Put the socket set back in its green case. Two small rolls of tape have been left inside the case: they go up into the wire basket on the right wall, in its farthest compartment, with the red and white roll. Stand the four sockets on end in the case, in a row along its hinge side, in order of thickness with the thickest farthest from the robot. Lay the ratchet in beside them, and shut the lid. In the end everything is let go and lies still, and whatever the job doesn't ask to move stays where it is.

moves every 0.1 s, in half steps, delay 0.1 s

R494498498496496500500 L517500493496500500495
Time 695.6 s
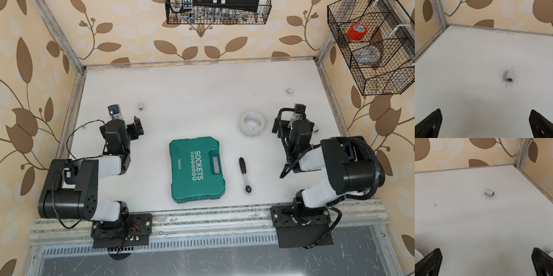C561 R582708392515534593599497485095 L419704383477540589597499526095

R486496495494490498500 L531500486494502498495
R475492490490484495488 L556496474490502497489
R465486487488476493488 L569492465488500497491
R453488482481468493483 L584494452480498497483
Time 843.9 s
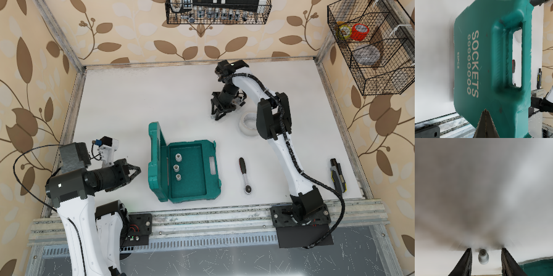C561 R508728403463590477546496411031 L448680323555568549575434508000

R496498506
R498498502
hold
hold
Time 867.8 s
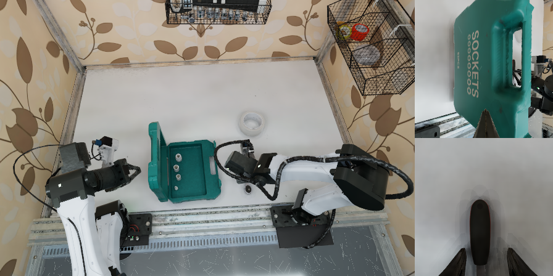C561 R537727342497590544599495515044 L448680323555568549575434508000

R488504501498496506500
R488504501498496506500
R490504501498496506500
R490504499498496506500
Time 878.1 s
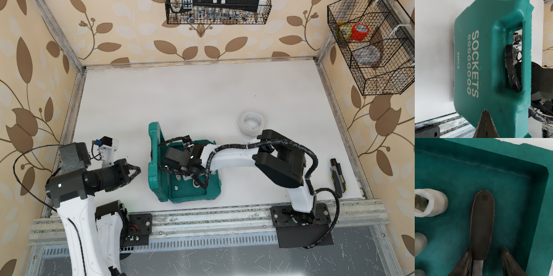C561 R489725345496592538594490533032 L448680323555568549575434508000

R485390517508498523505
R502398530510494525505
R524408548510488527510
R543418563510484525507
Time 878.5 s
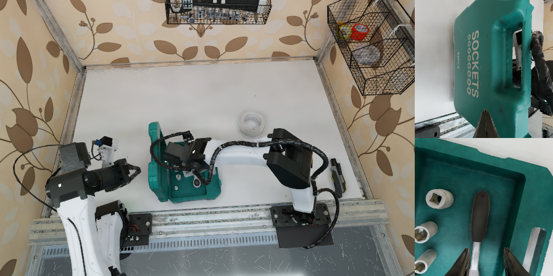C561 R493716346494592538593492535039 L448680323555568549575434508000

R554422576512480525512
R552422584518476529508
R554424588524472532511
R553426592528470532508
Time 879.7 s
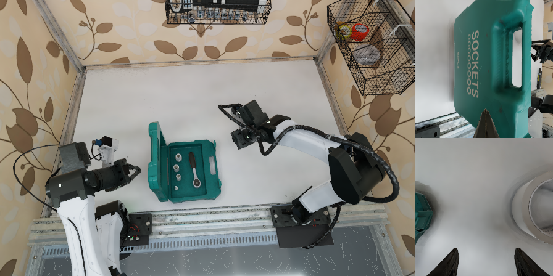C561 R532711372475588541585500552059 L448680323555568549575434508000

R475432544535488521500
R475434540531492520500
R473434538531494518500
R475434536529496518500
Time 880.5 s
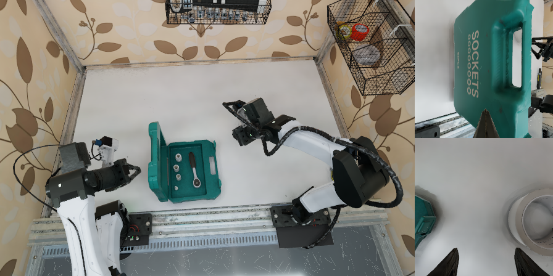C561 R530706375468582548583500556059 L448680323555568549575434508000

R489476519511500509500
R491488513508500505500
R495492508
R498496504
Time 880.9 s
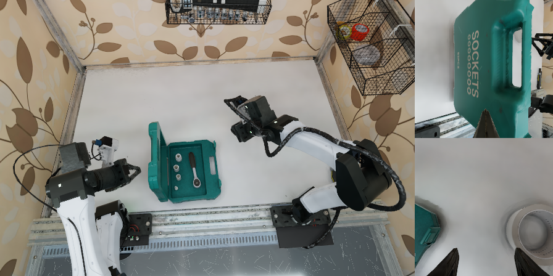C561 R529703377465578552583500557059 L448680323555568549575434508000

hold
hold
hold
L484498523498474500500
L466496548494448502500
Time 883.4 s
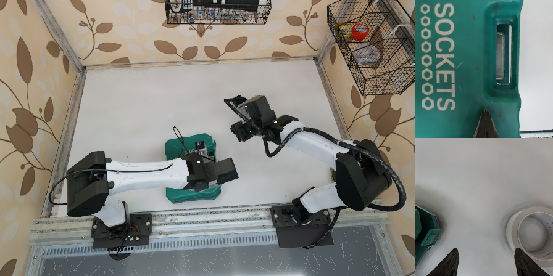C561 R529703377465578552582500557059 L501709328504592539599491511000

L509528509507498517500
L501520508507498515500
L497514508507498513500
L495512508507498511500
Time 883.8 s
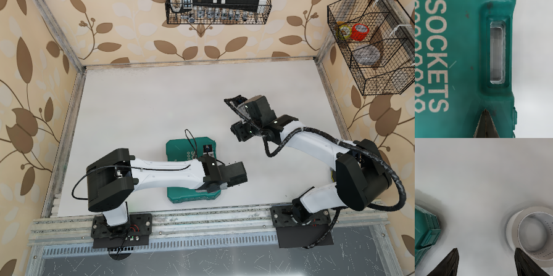C561 R529703377465578552582500557059 L503713328499592539599497511000

L492514505507498511500
L490514505505498510500
L490514505505498510500
L490514503503498508500
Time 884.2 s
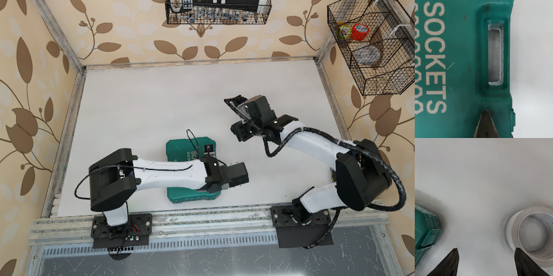C561 R529703377465578552582500557059 L503713329498592540599497510000

L490514503503498508500
L490514503503498508500
L490514503503498508500
L492514503503498508500
L492514501501498508500
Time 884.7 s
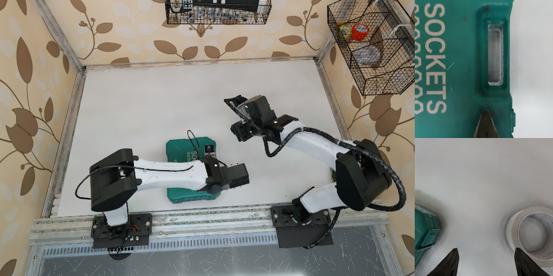C561 R529703377465578552582500557059 L503713329497591541599498510000

L492514501500498506500
L492514501500498506500
L492514501
L492514501
L492514501
L492514501
L492484501
L492454501
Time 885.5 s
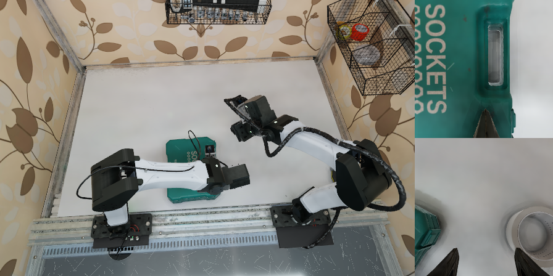C561 R529703377465578552582500557059 L503713329497591541599499510000

L490432503
L486418505
L475414506
L467408506
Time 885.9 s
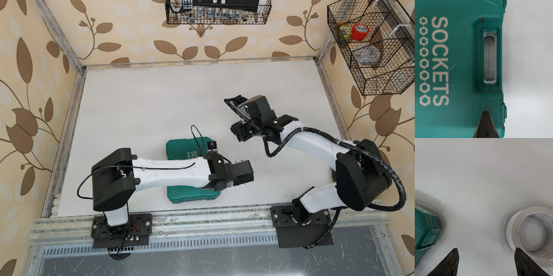C561 R529703377465578552582500557059 L504705329495591541599500511000

L469410506500498502519
L472416504500500502519
L472436502500502502531
L474452500500502502519
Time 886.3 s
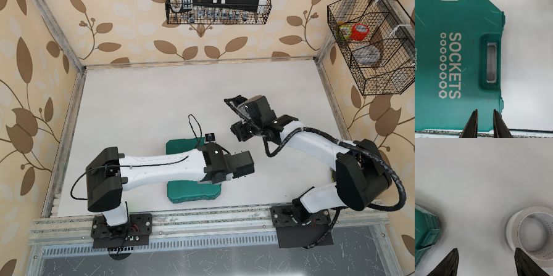C561 R529703377465578552582500557059 L503695331495591541599500512027

L478464500500502502510
L484468501
L488470501
L490472501
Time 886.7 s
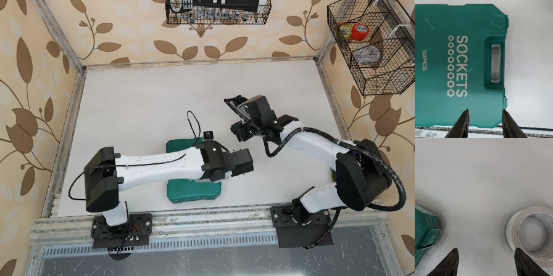C561 R529703377465578552582500557059 L501694330493591541599502512037

L490472501
L492474501
L492476501
L494484500
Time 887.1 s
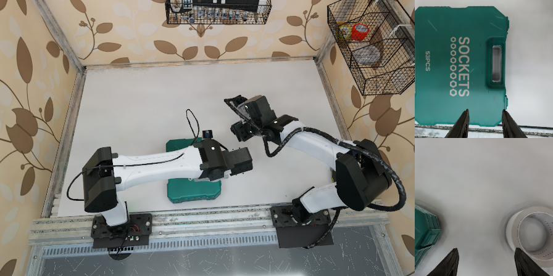C561 R529703377465578552582500557059 L500692331494591541599501511037

L498494500
hold
hold
hold
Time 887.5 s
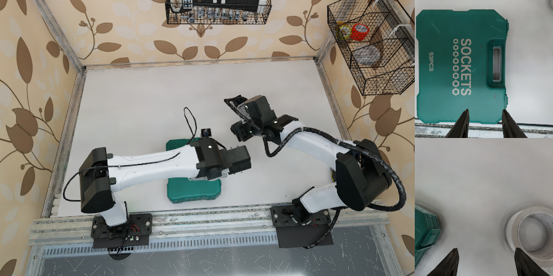C561 R529703377465578552582500557059 L500690331495591541599501511037

hold
hold
hold
hold
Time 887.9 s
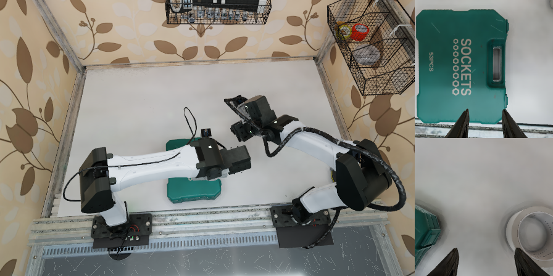C561 R529703377465578552582500557059 L500690331495591541599501511037

hold
hold
hold
hold
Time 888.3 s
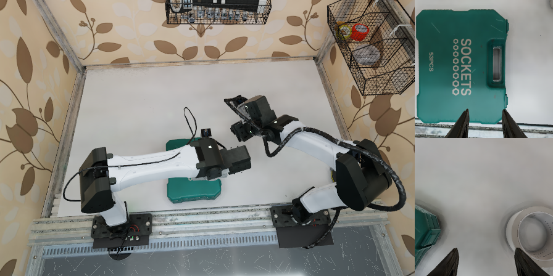C561 R529703377465578552582500557059 L500690331495591541599501511037

hold
hold
hold
hold
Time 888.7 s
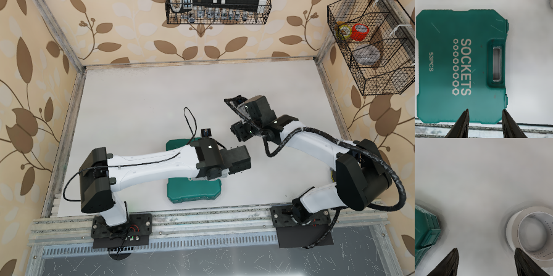C561 R529703377465578552582500557059 L500690331495591541599501511037

done
